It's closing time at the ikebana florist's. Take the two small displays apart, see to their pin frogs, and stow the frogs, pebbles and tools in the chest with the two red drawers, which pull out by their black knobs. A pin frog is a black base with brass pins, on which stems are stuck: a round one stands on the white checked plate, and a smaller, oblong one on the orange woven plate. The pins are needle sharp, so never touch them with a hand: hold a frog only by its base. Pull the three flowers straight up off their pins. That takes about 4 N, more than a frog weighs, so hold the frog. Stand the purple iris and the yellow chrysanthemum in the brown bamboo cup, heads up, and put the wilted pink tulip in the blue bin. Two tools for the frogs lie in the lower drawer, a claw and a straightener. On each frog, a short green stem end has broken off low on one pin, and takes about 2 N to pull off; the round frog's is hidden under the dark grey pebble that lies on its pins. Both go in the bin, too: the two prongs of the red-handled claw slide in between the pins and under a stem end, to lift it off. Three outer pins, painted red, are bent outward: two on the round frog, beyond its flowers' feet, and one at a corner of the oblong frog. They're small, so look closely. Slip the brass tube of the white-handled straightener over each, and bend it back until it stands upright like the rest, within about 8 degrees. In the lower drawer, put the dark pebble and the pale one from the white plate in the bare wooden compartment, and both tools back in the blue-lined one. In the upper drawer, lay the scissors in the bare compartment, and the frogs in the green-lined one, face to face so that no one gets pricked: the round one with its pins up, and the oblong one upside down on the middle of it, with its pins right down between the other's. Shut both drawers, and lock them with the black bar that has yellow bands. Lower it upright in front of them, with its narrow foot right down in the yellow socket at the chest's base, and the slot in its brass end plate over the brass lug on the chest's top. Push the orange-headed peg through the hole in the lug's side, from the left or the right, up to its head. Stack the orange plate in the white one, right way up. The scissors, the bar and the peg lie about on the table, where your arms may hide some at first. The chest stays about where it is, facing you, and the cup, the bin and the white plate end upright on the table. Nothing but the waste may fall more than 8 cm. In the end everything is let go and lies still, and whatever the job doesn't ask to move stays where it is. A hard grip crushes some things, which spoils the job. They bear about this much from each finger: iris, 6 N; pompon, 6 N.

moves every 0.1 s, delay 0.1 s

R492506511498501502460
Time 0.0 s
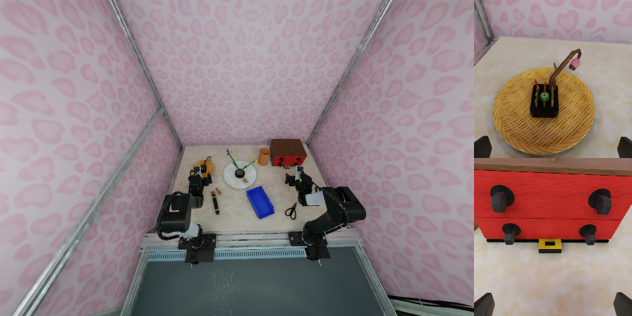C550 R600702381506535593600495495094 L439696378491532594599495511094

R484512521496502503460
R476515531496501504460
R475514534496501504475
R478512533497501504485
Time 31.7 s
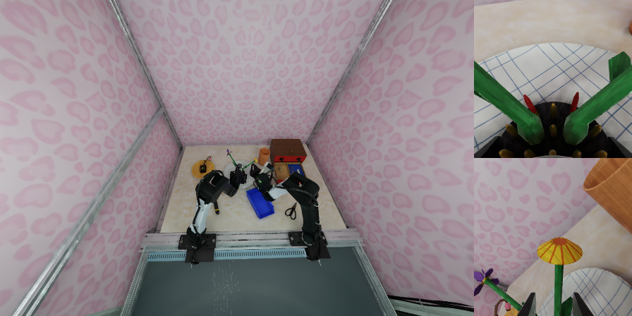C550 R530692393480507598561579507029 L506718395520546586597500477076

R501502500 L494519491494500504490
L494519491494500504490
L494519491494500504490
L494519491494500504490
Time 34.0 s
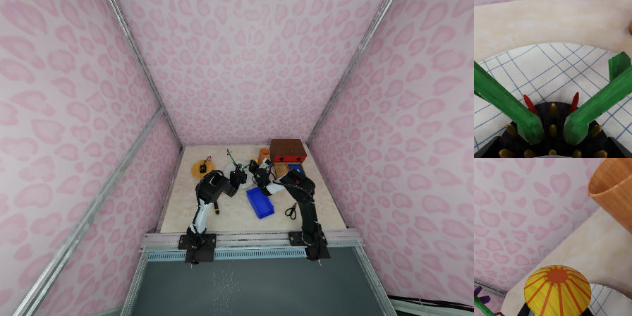C550 R529693402480507598561579507025 L506718395520546586597500477076

R500502501500500500493 L494519491494500504490
L494519491494500504490
L494519491494500504490
R500498500 L494519491494500504490
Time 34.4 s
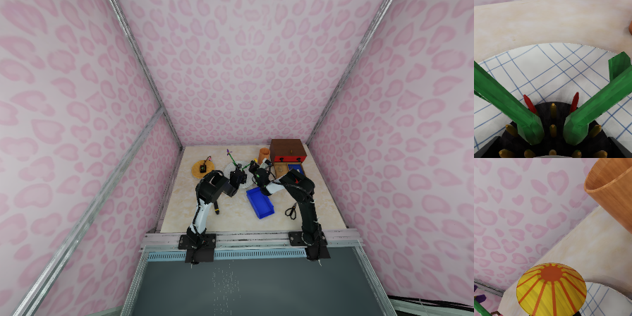C550 R528694403480508598561579506015 L506718395520546586597500477076

R500497500 L494519491494500504490
R500497500 L494519491494500504490
R500497500 L494519491494500504490
R500498500 L494519491494500504490
R500498500 L494519491494500504490
R500497500 L494519491494500504490
R500498500 L495519491494500504490
R500498500 L495519491494500504490
L494519491494500504490
L494519491494500504490
R500499500500500500507 L494519491494500504490
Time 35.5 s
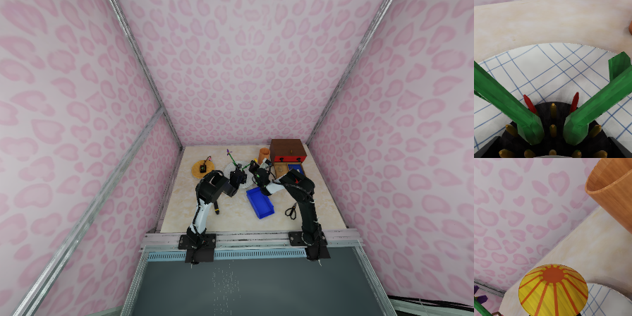C550 R528693403480507598561579506015 L506718395520546586597500477076

R500500500500500500507 L494519491494500504490
R500500500500500500496 L494519491494500504490
R500500500500500500493 L494519491494500504490
L494519491494500504490
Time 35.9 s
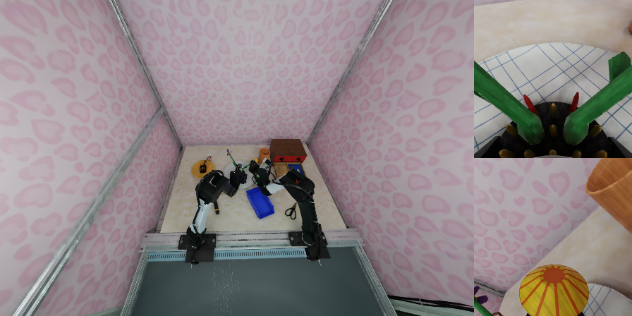C550 R528693403480507598561579507017 L506718395520546586597500477076

L494519491494500504490
L494519491494500504490
L494519491494500504490
L494519491494500504490
L494519491494500504490
L495519491494500504490
L495519491494500504490
L494519491494500504490
L494519491494500504490
L494519491494500504490
L494519491494500504490
R500500500500500500493 L494519491494500504490
R500500500500500500493 L494519491494500504490
L494519491494500504490
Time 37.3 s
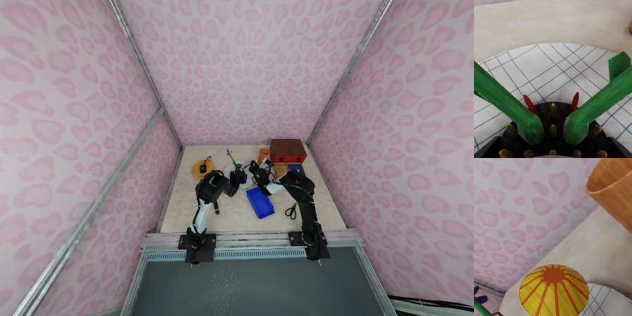C550 R528693403480507598561579507010 L506718395520546586597500477076

L494519491494500504490
L494519491494500504490
L494519491494500504490
L494519491494500504490
L494519491494500504490
L494519491494500504490
L494519491494500504490
R500493500502500501500 L495519491494500504490
R499487500504500503500 L494519491494500504490
R499482501505500504500 L494519491494500504490
R499477501507500505500 L494519491494500504490
R499473501508500506500 L494519491494500504490
R499469501508500507500 L494519491494500504490
R498465501509500507500 L494519491494500504490
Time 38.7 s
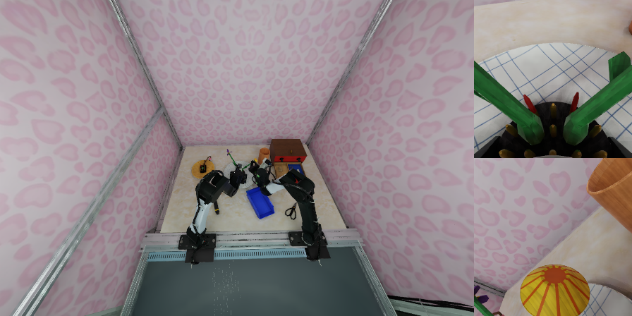C550 R528693403480507598561579507008 L506718395520546586597500477076

R498460501509500508500 L495519491494500504490
R498454501510500508500 L494519491494500504490
R498449501511500509500 L494519491494500504490
R498449501511500509500 L494519491494500504490
R498450501511500509500 L494519491494500504490
R498450501511501509500 L495519491494500504490
R499450501511501509500 L494519491494500504490
R499450501511501509500 L494519491494500504490
R499450501511501509500 L494519491494500504490
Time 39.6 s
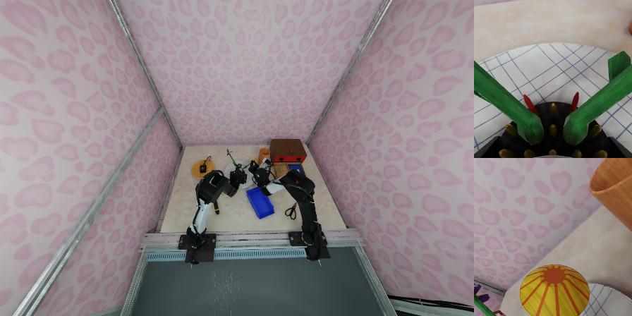C550 R528693403479507598561579507008 L506718395520546586597500477076

R499452501511501510500 L494519491494500504490
R500458502510501509500 L494519491494500504490
R501487500503500504500 L494519491494500504490
R501527499494500496500 L494519491494500504490
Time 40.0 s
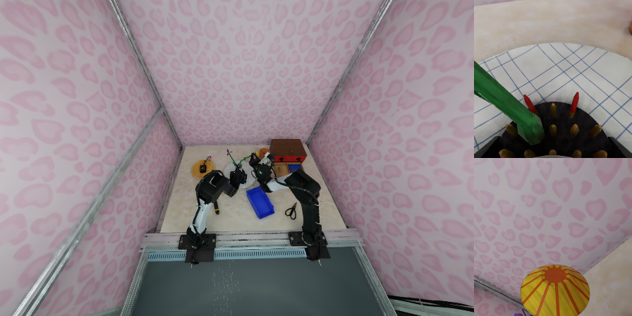C550 R528671404481487597550584521008 L506718395520546586597500477076

R498543500489500492500 L494519491494500504490
R498542500489500491500 L494519491494500504490
R499537500491500492500 L494519491494500504490
R500525500494499494500 L494519491494500504490
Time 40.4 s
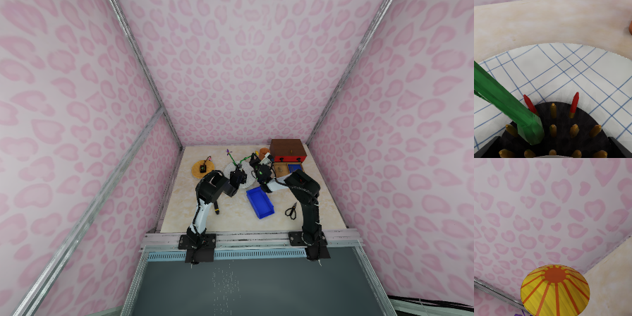C550 R528675404481491598551584518008 L506718395520546586597500477076

R500511500497499497500 L494519491494500504490
L494519491494500504490
R498497500 L494519491494500504490
R499496500 L494519491494500504490
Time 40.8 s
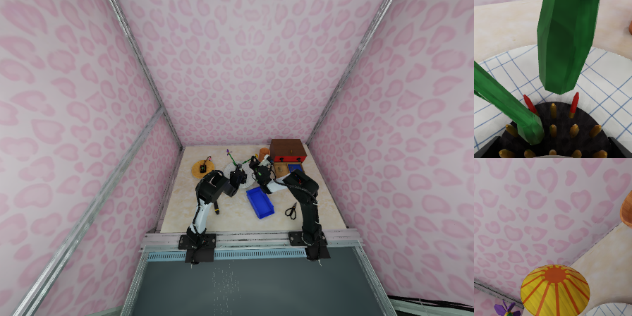C550 R528681403481496598555583514008 L506718395520546586597500477076

R499495500 L494519491494500504490
R499496500 L494519491494500504490
R499496500 L494519491494500504490
R499496500 L494519491494500504490
R499496500 L494519491494500504490
R499496500 L494519491494500504490
R500496500 L494519491494500504490
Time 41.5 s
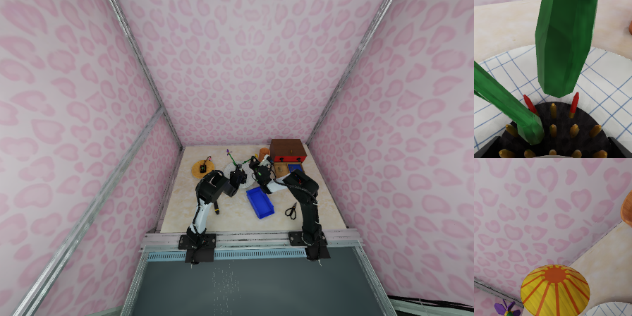C550 R528681403480496598555583514008 L506718395520546586597500477076

R496491510501499493500 L497509496497500502490
R492486520500497486500 L500500500500500500490
R493476529502496481500 L500498500
R497470533503495479500 L500497500
R500474528503496480500 L500496500
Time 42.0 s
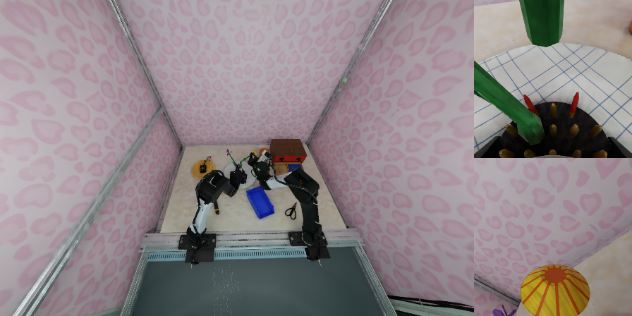C550 R526676409477496597563576518008 L506718395520546586597500477076

R504472526503495478500 L500496500
R507468524504494476500 L500496499
R514462524506493475500 L500496500
R519455523508494476500 L500496500
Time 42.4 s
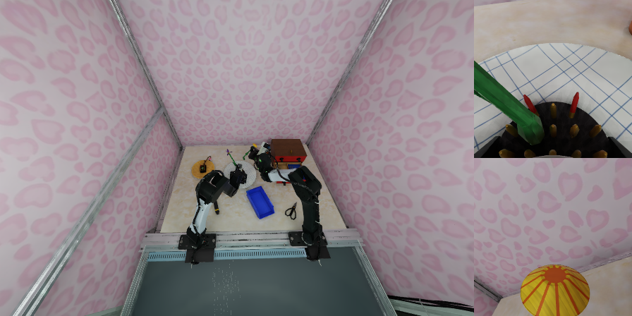C550 R528670418472499596577560523008 L506718395520546586597500477076

R514462515506495482500 L500496500
R513464512506495482500 L500496499
R514466511506494481500 L500497500
R519462513508494478500 L500497500
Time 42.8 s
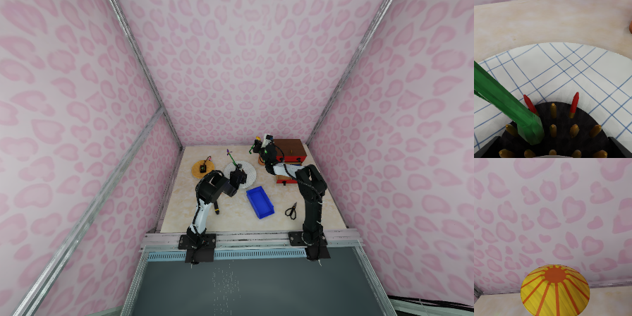C550 R533662425468499595586542529008 L506718394520547586597500477076

R526455514511495478500 L501497501
R529454508513496479500 L501497501
R525459501513496481500 L501497501
R516467496510497486500 L501497501
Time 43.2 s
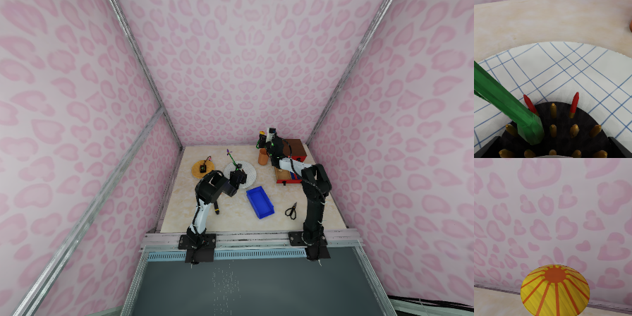C550 R542654430464499593591520535008 L505718394520547586597500477076

R511478491507497489500 L501497501
R509487488505498492500 L501497501
R511493487503499494500 L501497501
R513497488502500496500 L501497501
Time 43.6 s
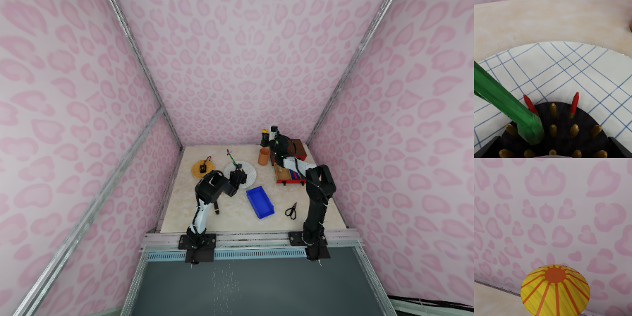C550 R546651429461498592592507539008 L505718394520547586597500477076

R512495491503500497500 L500497501
R511492491503500498500 L500497501
R510489491504500499500 L501497501
R510486491505501499500 L501497501
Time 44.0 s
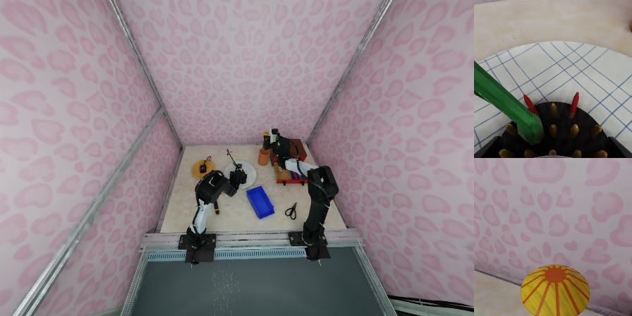C550 R548655427460502592592503540008 L505718394520547586597500477076

R510485491505501500500 L501497501
R508484493505501500500 L500497501
R507483495505501501500 L501497501
R505482496505501502500 L500498501
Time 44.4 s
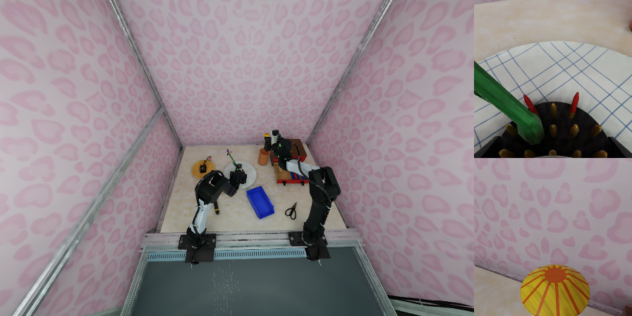C550 R550656425460503592592500540008 L505718394520547586597500477076

R505483496505501502500 L501497501
R505483496505501502500 L501498501
R505483496504501502500 L501498501
R505484497504501502500 L500498501
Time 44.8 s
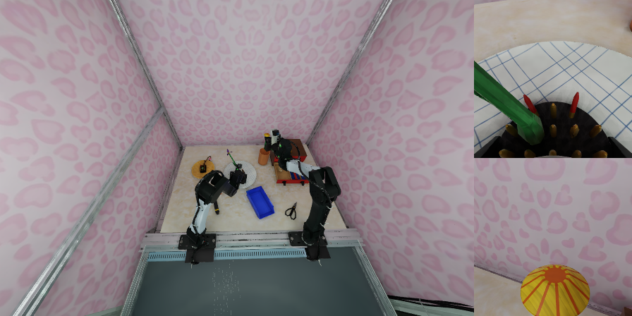C550 R550655425460501592592500540008 L505718394520547586597500477076

R504488498503500502500 L500498501
R502496500 L501498501
R500502501 L501498501
R499505501 L501498501
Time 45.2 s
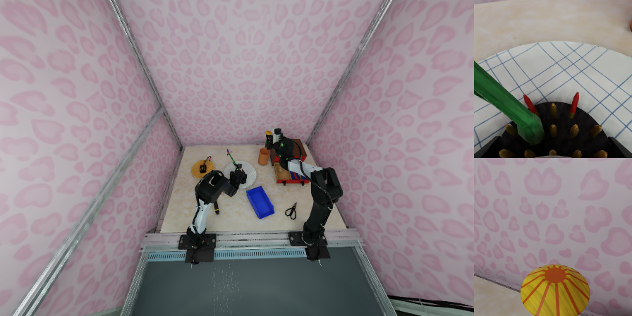C550 R551650424461497592592499539008 L505718394520547586597500477076

R499505501 L500498501
R499505501 L500498501
R499505501 L501498501
R499505501 L501498501
R499505501 L501498501
R500505501 L500498501
R500505501 L501498501
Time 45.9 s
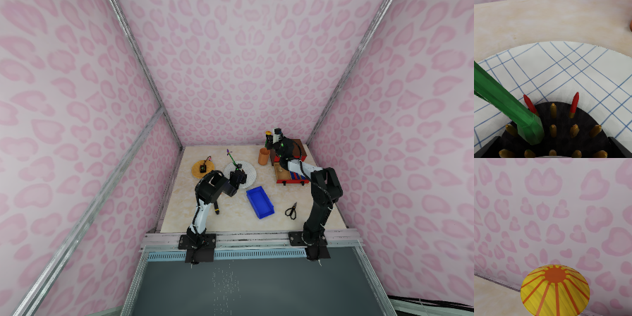C550 R551650424460497592592500540008 L505718394520547586597500477076

R499505501 L501498501
R500504501 L501498501
R500504501 L500498501
R500504501 L500498501
R500504501 L501498501
R500504501 L501498500
R500504501 L501498501
R501511502501505501500 L500498501
R503519502503510502500 L500498501
R502531503500511501500
R500535503497511500500 L501498500
R498533502496509499500 L501498501
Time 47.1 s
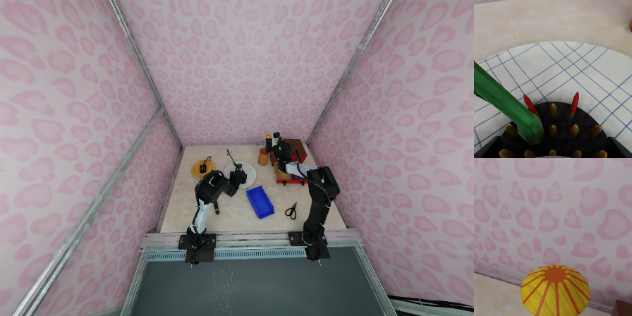C550 R552660425466500594594500534008 L505718394520547586597500477076

R499520501498507499500
R499519504493507498500
R497520506487507497500
R495521508483508496500
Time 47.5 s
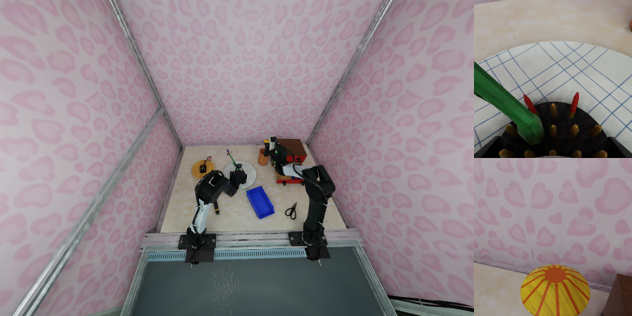C550 R552671425472508596596500528008 L505718394520547586597500477076

R493522510482508496500
R494515509486507496500
R495511508489506497500
R496507506494504498500
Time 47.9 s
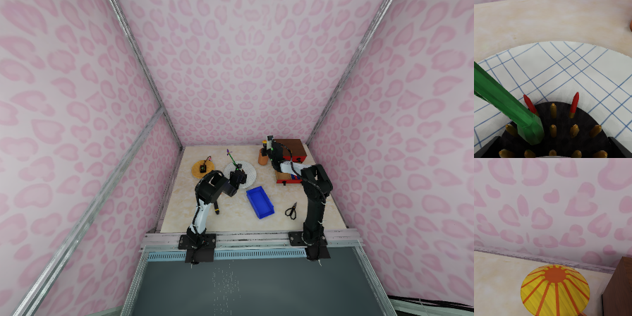C550 R550676428478523595597501522008 L505718394520547586597500477076

R495502505498503500500
R495503503
R495503503
R495502503
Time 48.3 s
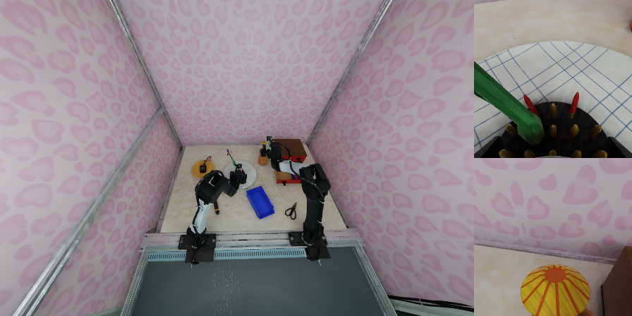C550 R550680429480528594598501520008 L505718394520547586597500477076

R496501502
R496497502503501500500
R496498501503501500500
R496500501
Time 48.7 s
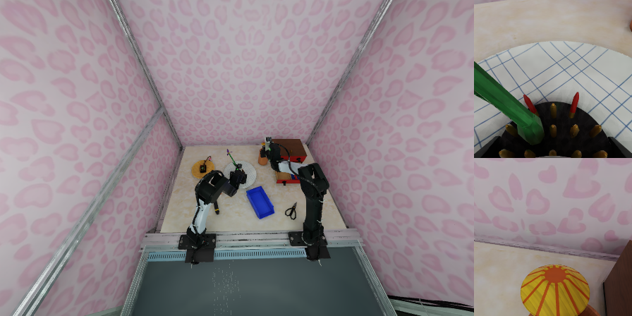C550 R550682429480529594598501520008 L505718394520547586597500477076

R496504500
R497504500
R497501500
R497497500
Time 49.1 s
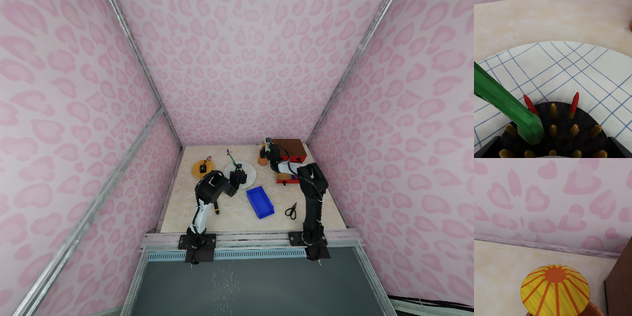C550 R550685429481529594598501520008 L505718394520547586597500477076

R497494500
R497495500
R497495500
R497495500
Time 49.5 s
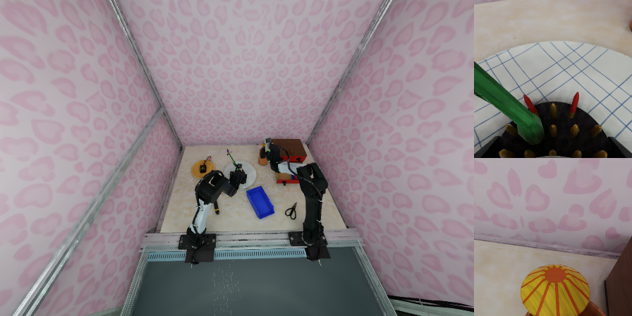C550 R550685429481528594598501520008 L505718394520547586597500477076

R497496500
R497497500
hold
hold
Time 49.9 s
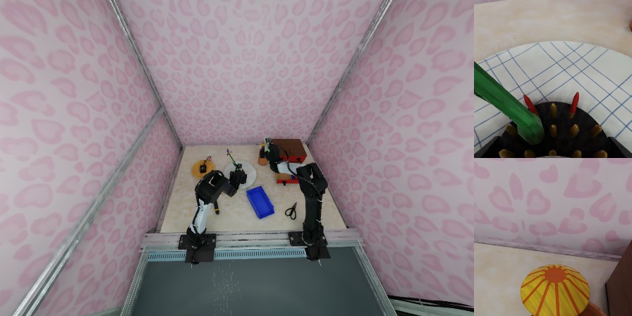C550 R549684429481527594598501520008 L505718394520547586597500477076

hold
hold
R500500500499500500528 L507494499501507500490
R500500500499500500528 L513489497501513500490
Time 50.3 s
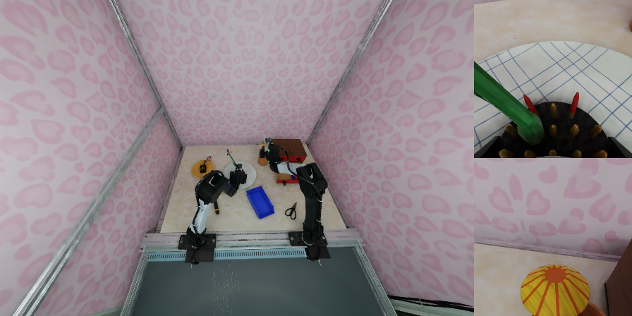C550 R549684429481527595598500519014 L506718394520547586597500477076

R500499500499500500515 L512489496501520499490
L507489496501524499490
R501497496 L503490496501527499490
R501496491 L503490495502529498490
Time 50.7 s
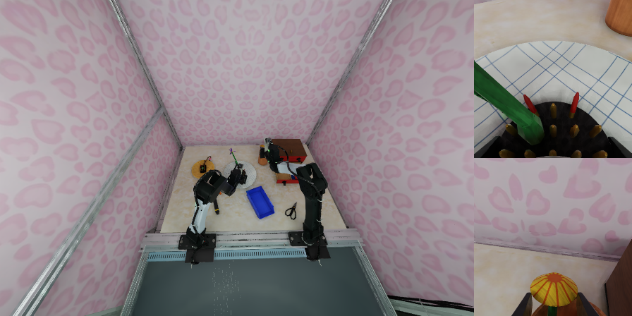C550 R549684429481527595598500519035 L507718394534549581592500461076

R502494486 L507491493502531498490
R503491482 L509492490502532498490
R503480475501499502500 L510492488501533498490
R502470469503498503500 L511494488500533498490
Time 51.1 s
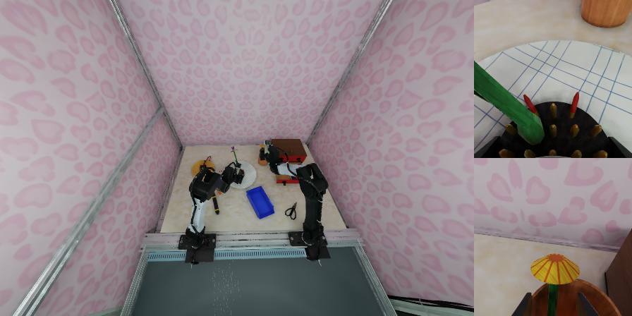C550 R550687426482530594598500519035 L506718394553548570580500440076

R502470461503495508500 L511493489500533498490
R502471457502492512500 L511494490500533498490
R501475468502493512500 L510498489499526498490
R496479470501490516493 L508504486497526499490
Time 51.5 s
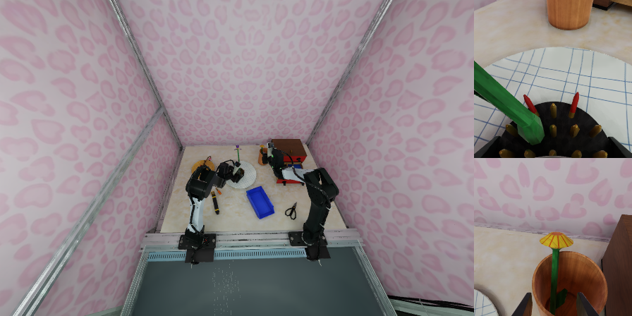C550 R552683414478531593597504522035 L506715394569546555561501421076

R492484469500487520493 L506510483495528499490
R488492469498485523500 L504511483494531499490
R484491474498484525500 L503509482495533498490
R475488481499483526500 L503507479494534498490
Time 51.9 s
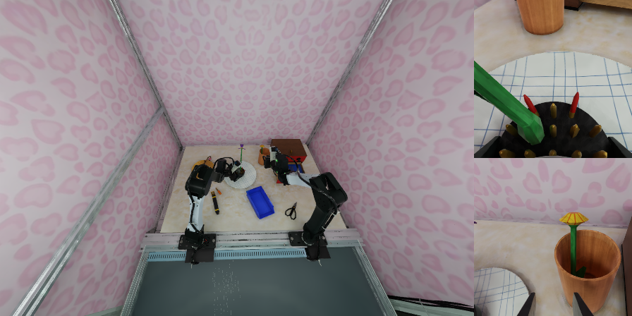C550 R549684405464530588593520532029 L507714394579547539542504409076

R470488482499482526500 L504507475493535497490
R468491485499482525500 L503507473491534497490
R467498486497482524500 L500507472490532497490
R467507488494482523500 L499508474488526497490
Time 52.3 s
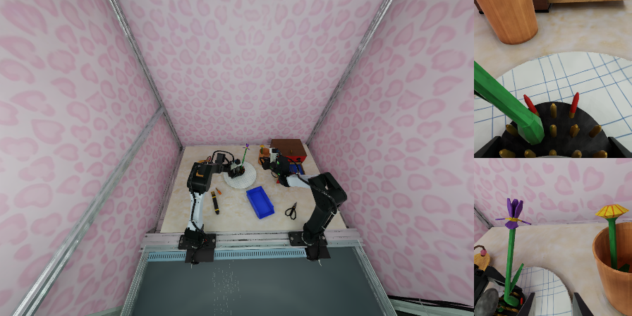C550 R542683401446521581580541543029 L508714397586548517515509402076

R467508488493481523500 L499508476487521496490
R467510497494483520500 L500509477486514495490
R468510505495485517500 L501508479486508494490
R476500507498489512500 L501505478486505493490
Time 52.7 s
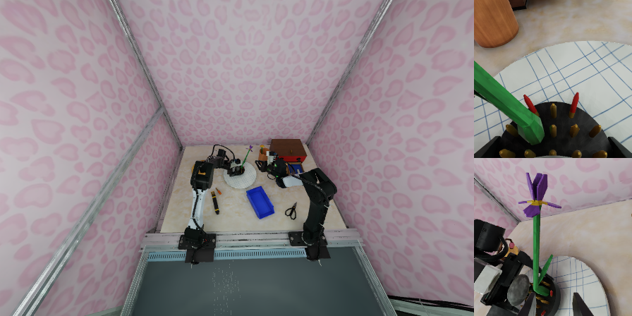C550 R534691400432518571565559548029 L507716398586551503497511401076

R485490503501493509500 L501504480486503493490
R492484498503495506500 L501504481487503493490
R490486505503494507500 L502503481486503493490
R487490511501493508500 L502503482486503493490
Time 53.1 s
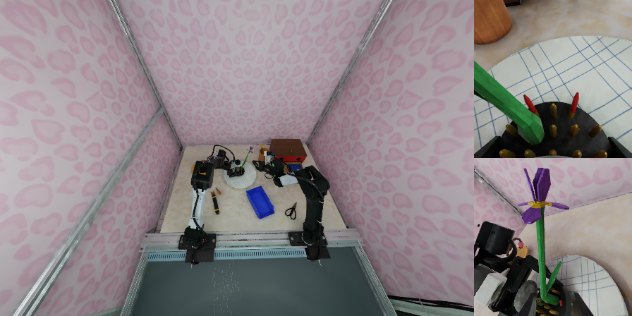C550 R530692401427514567558565549029 L507717397586552502496511401076

R486493515500493509500 L501503482486502493490
R488495513499493509500 L501503482486502493490
R492495509499494507500 L501503482487502493490
R495493504500495505500 L500506481486502494490
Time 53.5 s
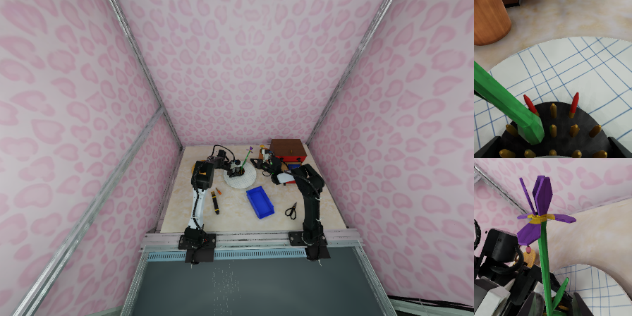C550 R526692406423510563551569551029 L508717397586551501495510401076

R497492501501496503500 L499508481486501496490
R499493500502497502500 L498510483487501499490
R500494501502498502500 L498513484488500501490
R500494501502498502500 L497515484488500502490
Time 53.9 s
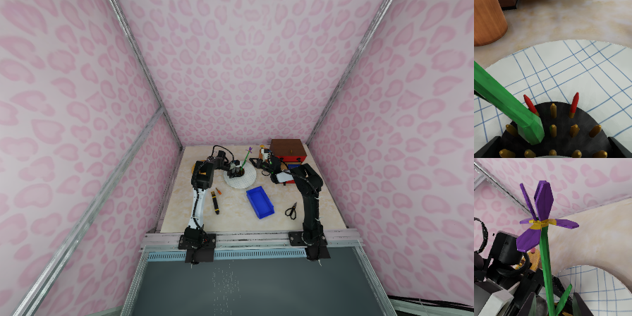C550 R525691406422508562548571552029 L507718395588548499495507400076

R500495501 L497515485489500502490
R501496501 L497515485489500502490
R501497501 L497515485489500502490
R502499501 L497515485489500502490
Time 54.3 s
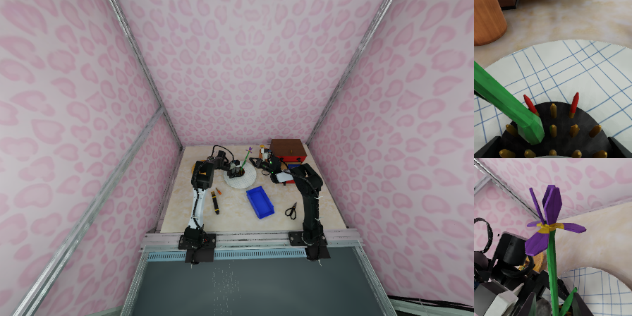C550 R524690406421506560546571554029 L507718395588548499495506400076

L497515485489500502490
L497514486490500502490
L498514488492500503490
L498513491494500503490
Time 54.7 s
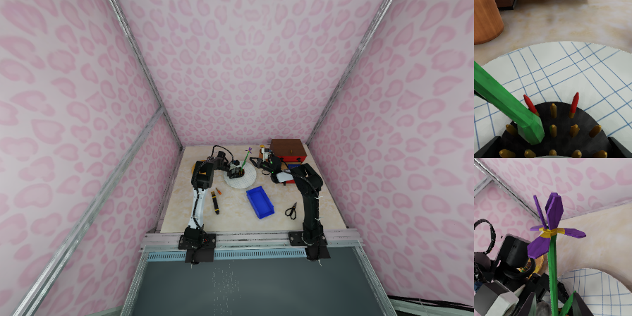C550 R525690406420506560546571554029 L507718394589546496495502400076

L498512493496500504490
L497512495497499504490
L497512495497499504490
L497512496497499504490
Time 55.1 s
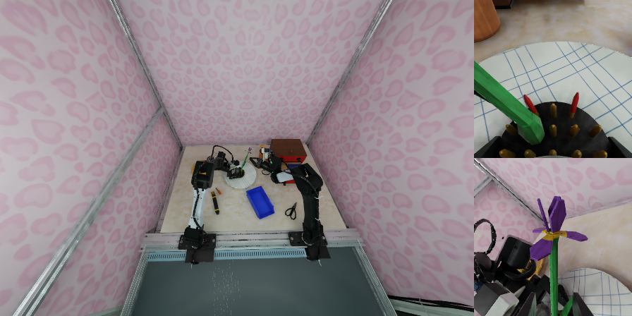C550 R525690406420506560546571554029 L507718393589546495495500400076

R492502504 L497511496497499504490
R486504507499500500500 L497511496497499503490
R482505509 L497511496497499503490
R486505504 L497511496497499504490
R486507502497499499500 L497511496497499504490
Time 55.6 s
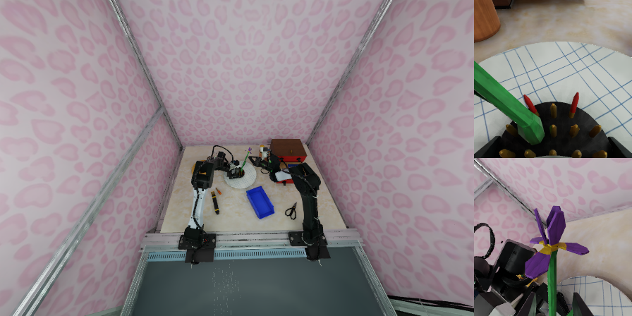C550 R522689409420504560545570555029 L507718393589546495495500400076

R488507503496500499500 L497511496497499504490
R488507505497500499500 L497511496497499503490
R488508503496500499500 L497511496497499503490
R488508502497500499500 L497511496497499504490
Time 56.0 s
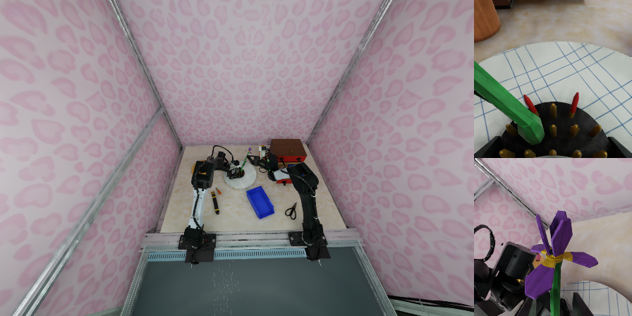C550 R520689411420503559544570556029 L507718393589546495495500400076

R488507502497500499500 L497511496497499504490
R488506502 L497511496497499503490
R490506501 L497511496497499503490
R492506500497500499500 L497511496497499504490
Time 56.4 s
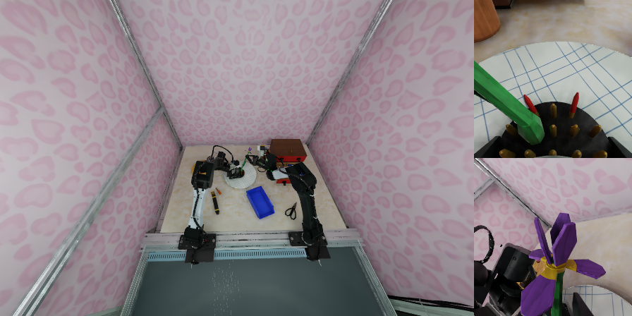C550 R518689412419503559544570556029 L507718393589546495495500400076

R494507499497500499500 L497511496497499504490
R495507499497501499500 L497511496497499504490
R495507498497501498500 L497511496497499503490
R495506498497500498500 L497511496497499504490
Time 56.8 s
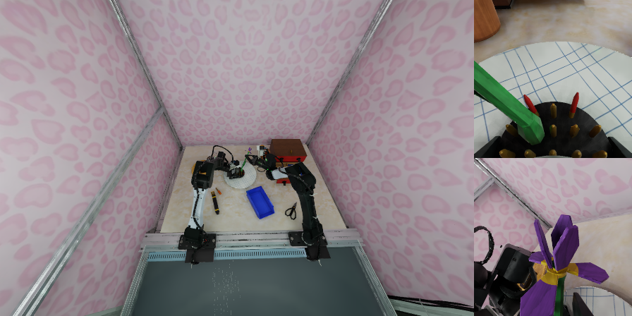C550 R517689413419503559544570556029 L507718393589546495495500400076

R496505498 L497511496497499504490
R498503499499500499486 L497511496497499504490
R499500500500501500486 L497511496497499503490
R500499500501501500492 L497511496497499503490
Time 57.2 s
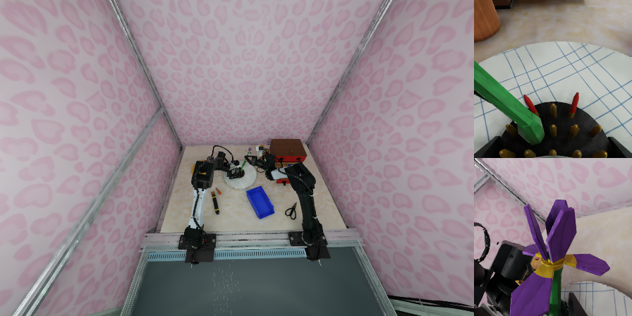C550 R516691412419506559544571554019 L507718393589546495495500400076

L497511496497499504490
L497511496497499504490
L497511496497499504490
L497511496497499503490
L497511496497499503490
L497511496497499504490
L497511496497499504490
L497511496497499503490
L497511496497499504490
L497511496497499504490
L497511496497499503490
L497511496497499504490
